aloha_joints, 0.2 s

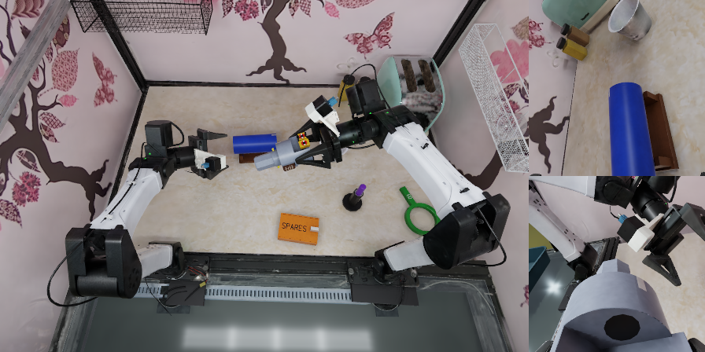R joints 23 85 78 -51 -74 -41, 230 -40 319, -22 95 -23, 95 15 -27, 73. L joints 0 70 42 -15 54 89, 298 166 197, 43 -81 -40, -68 0 -73, 89. Camera -130 20 875, 46 3 -89, 3 -100 -2
[-0.001, 1.214, 0.735, -0.257, 0.944, 1.548, 0.95, 0.402, 1.478, 1.360, -0.898, -1.299, -0.718, 0.78]

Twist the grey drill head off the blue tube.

[0.020, 1.060, 0.565, 0.043, 1.106, 1.505, 0.95, 0.402, 1.478, 1.360, -0.898, -1.299, -0.718, 0.34]
